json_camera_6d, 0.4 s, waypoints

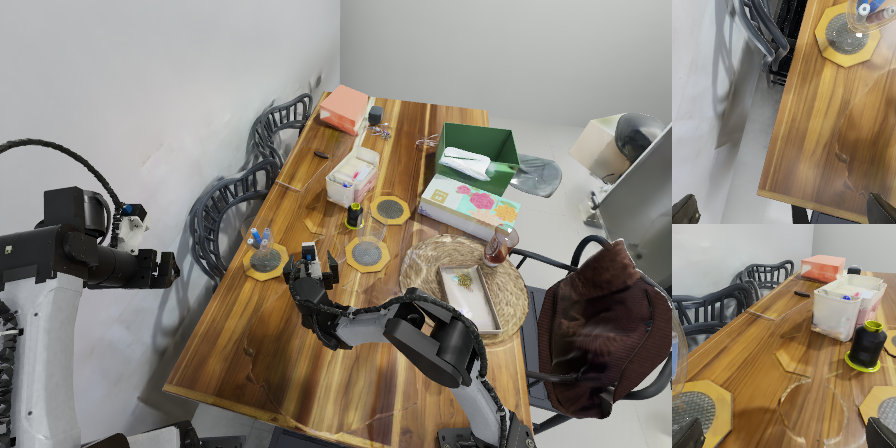R -67 86 832, -10 -68 73, 99 -9 6, 92. L -354 95 604, -1 24 97, 100 -2 2, 93. Camera 825, 0 -64 -76
{"right": {"position": [-0.067, 0.086, 0.832], "rotation": [-0.023, -0.730, -0.684, 0.994, -0.087, 0.060], "gripper": 0.092}, "left": {"position": [-0.354, 0.095, 0.604], "rotation": [-0.026, -0.969, 0.244, 1.000, -0.023, 0.015], "gripper": 0.093}}

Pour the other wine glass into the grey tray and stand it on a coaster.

{"right": {"position": [-0.131, 0.090, 0.823], "rotation": [-0.045, -0.728, -0.684, 0.965, -0.208, 0.159], "gripper": 0.093}, "left": {"position": [-0.354, 0.095, 0.604], "rotation": [-0.026, -0.970, 0.244, 1.000, -0.023, 0.015], "gripper": 0.093}}
